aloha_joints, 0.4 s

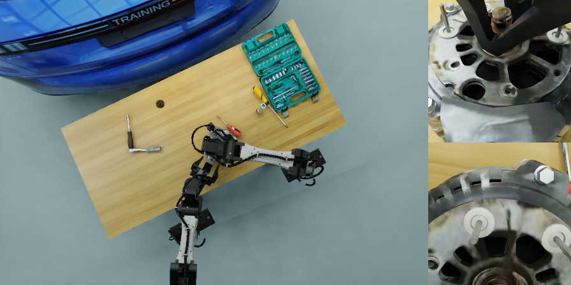R joints 52 116 109 -75 9 44, 282 2 155, 20 0 -98, 12 -99 2, 38. L joints -32 62 22 9 23 12, 234 85 133, 46 -75 -47, -85 -53 2, 75. Camera 264 58 1376, 3 -2 -100, -47 -88 1
[-0.556, 1.075, 0.381, 0.159, 0.402, 0.203, 0.80, 0.902, 2.029, 1.907, -1.313, 0.157, 0.762, 0.40]

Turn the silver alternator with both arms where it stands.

[-0.555, 1.065, 0.386, 0.151, 0.389, 0.207, 0.65, 0.900, 2.032, 1.904, -1.307, 0.147, 0.753, 0.24]
